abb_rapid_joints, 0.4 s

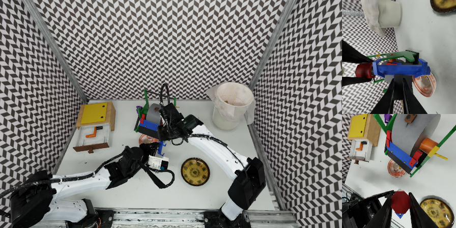R joints 41 95 91 -51 -3 24, 317 -18 222, 38 40 -83, 35 -90 -27, 31. L joints -54 78 35 21 -21 83, 286 19 168, 80 -48 -36, -30 19 -93, 16. Camera -103 -68 887, 63 2 -78, 1 -100 -1
T_ROB_R: MoveAbsJ [41.0,94.8,90.8,-51.4,-2.8,24.3], vmax, fine, tool0;
T_ROB_R: g_MoveTo 30.6;
T_ROB_L: MoveAbsJ [-54.1,77.5,35.2,20.7,-21.4,82.6], vmax, fine, tool0;
T_ROB_L: g_MoveTo 15.8;

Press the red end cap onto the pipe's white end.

T_ROB_R: MoveAbsJ [41.0,94.8,90.7,-51.8,-3.1,24.3], vmax, fine, tool0;
T_ROB_R: g_MoveTo 52.3;
T_ROB_L: MoveAbsJ [-54.2,77.5,35.2,21.5,-21.3,82.6], vmax, fine, tool0;
T_ROB_L: g_MoveTo 0.0;
